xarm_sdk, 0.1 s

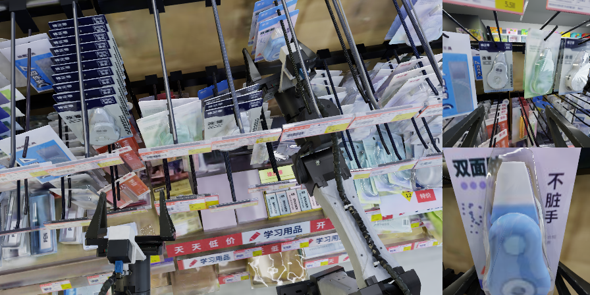R 441 -158 440, 96 21 20, 21 -98 1, 87. L 206 126 436, 96 -17 24, -17 -98 -1, 92. Camera 1 21 1140, 35 -7 -93, -20 -98 0
right.set_servo_cartesian([441.0, -158.2, 440.5, 3.0, -78.3, -170.8])
right.set_gripper_position(791)
left.set_servo_cartesian([205.9, 126.3, 435.8, -2.4, -76.2, 172.3])
left.set_gripper_position(843)

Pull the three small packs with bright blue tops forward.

right.set_servo_cartesian([450.6, -160.2, 444.5, 1.7, -77.3, -169.3])
right.set_gripper_position(789)
left.set_servo_cartesian([205.9, 126.2, 435.6, -2.4, -76.2, 172.3])
left.set_gripper_position(850)
